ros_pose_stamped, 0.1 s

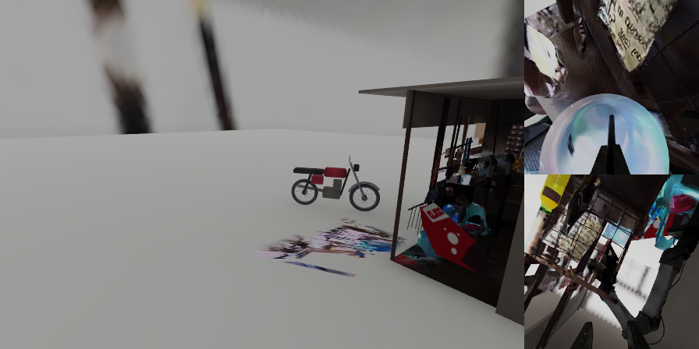R 264 -82 265, 0 94 -34, -87 -16 -46, 29. L 227 392 179, 52 -27 -81, -33 -94 10, 6. Camera -2435 4673 1053, 92 -32 -22, -33 -95 0
right_pose: {position: {x: 0.2640, y: -0.0818, z: 0.2650}, orientation: {x: -0.705, y: 0.415, z: 0.291, w: 0.496}}
right_gripper: {position: 0.0294}
left_pose: {position: {x: 0.2271, y: 0.3920, z: 0.1790}, orientation: {x: 0.940, y: -0.145, z: 0.291, w: 0.100}}
left_gripper: {position: 0.0063}

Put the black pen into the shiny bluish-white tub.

right_pose: {position: {x: 0.2640, y: -0.0817, z: 0.2652}, orientation: {x: -0.705, y: 0.415, z: 0.291, w: 0.496}}
right_gripper: {position: 0.0300}
left_pose: {position: {x: 0.2286, y: 0.3880, z: 0.1434}, orientation: {x: 0.947, y: -0.170, z: 0.252, w: 0.102}}
left_gripper: {position: 0.0000}
